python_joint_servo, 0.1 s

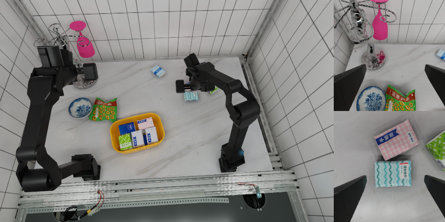R joints 19 106 75 -43 5 18, 379 -186 73, 28 0 -96, 1 -100 0, 86. L joints 0 69 74 -43 -1 0, 351 306 306, 79 1 -62, 1 -100 -1, 86. Camera -169 -16 893, 47 -3 -88, -6 -100 0
right.servo_j([0.338, 1.846, 1.302, -0.754, 0.088, 0.319])
right.gripper.move(0.086)
left.servo_j([-0.003, 1.196, 1.285, -0.755, -0.019, 0.001])
left.gripper.move(0.086)

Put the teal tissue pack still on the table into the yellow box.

right.servo_j([0.338, 1.880, 1.250, -0.668, 0.082, 0.298])
